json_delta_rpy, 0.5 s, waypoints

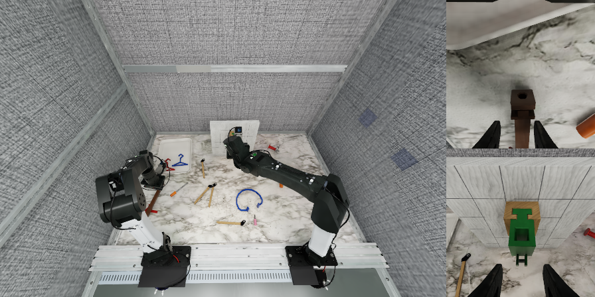R 436 1 227, 87 2 -49, 3 -100 0, 45. L 303 421 30, -1 4 -100, -18 -98 -4, 38. Camera -57 67 796, 64 0 -77, 0 -100 0

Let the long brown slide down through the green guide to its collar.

{"right": {"position": {"x": 0.2, "y": -0.2, "z": 0.0}, "grip": 0.49}, "left": {"position": {"x": -4.5, "y": -3.2, "z": -12.7}, "rotation": {"roll": -0.4, "pitch": 0.4, "yaw": 0.0}, "grip": 0.42}}
